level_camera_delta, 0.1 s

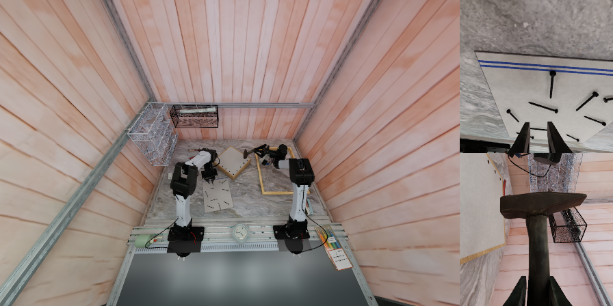R 197 723 619, -97 -3 25, 4 -100 4, 21. L -126 827 414, 3 96 -29, 96 5 27, 17. Camera 878, 1 77 63, 100 -1 0

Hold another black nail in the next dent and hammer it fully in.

R497508494496499500479 L507504524508497496501
